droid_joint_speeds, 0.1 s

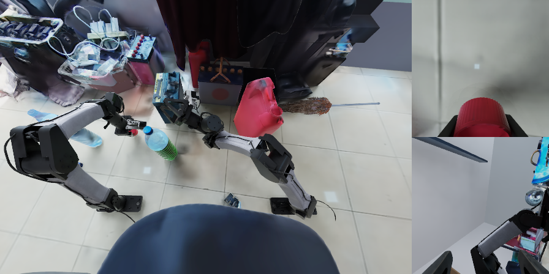R joints 53 141 101 71 -17 97, 353 154 303, 27 83 49, 18 46 -87, 74. L joints 3 112 78 -53 3 90, 362 415 40, 3 -3 -100, -100 -4 -3, 47. Camera 51 -4 725, 38 1 -92, 1 -100 -1

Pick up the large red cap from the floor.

[-0.01, 0.01, 0.03, -0.02, -0.01, 0.00, 0.20, 0.05, -0.38, 0.05, -0.15, 0.33, -0.09, 0.55]
